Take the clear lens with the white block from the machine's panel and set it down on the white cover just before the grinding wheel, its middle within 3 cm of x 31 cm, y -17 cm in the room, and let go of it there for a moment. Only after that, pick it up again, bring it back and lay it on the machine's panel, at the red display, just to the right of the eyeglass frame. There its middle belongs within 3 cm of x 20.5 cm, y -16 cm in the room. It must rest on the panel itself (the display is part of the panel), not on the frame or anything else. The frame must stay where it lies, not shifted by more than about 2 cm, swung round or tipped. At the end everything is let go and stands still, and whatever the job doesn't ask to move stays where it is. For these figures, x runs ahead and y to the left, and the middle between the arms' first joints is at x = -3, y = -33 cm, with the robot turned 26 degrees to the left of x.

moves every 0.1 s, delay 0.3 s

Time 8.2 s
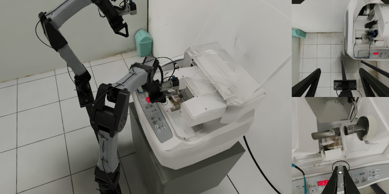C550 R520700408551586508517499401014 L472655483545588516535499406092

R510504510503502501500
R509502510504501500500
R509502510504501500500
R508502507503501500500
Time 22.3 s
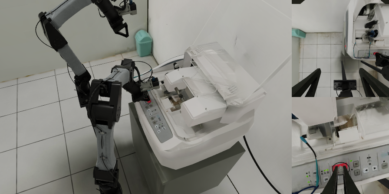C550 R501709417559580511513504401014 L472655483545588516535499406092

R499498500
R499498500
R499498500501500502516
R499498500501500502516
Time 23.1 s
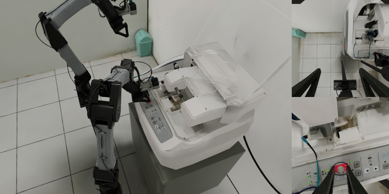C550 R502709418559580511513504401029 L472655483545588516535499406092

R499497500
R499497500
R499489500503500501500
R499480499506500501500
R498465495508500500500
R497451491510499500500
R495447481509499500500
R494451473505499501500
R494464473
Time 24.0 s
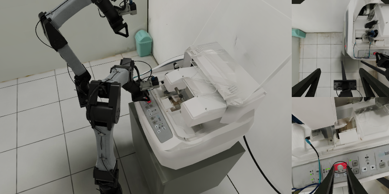C550 R501705417560579514513508401029 L472655483545588516535499406092

R494474479
R495486487
R496493493
R497496496
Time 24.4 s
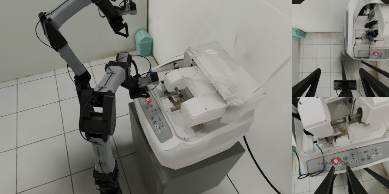C550 R500690409560578518513513402029 L472655483545588516535499406092

R497496497
R497496497
R497495497
R497496497
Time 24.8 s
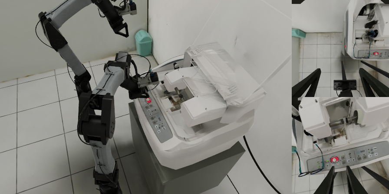C550 R500688408560578518513513402029 L472655483545588516535499406092

R497495497
R497495497
R497495497
R497495498
R497495498
R497496499
R497496499
R497496499
R497496499
R497496499
R498497499
R498499500
hold
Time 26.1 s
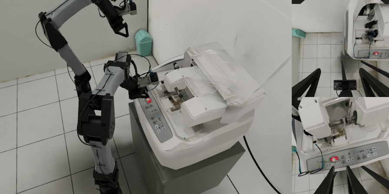C550 R500688407560578518513513402029 L472655483545588516535499406092

hold
hold
hold
hold
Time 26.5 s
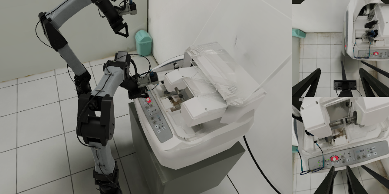C550 R499687407560578519513514402029 L472655483545588516535499406092

hold
hold
hold
hold
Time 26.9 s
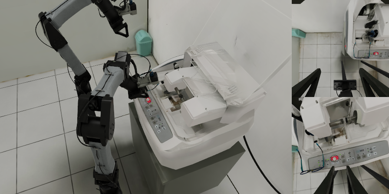C550 R499687407559578519513514402029 L472655483545588516535499406092

done
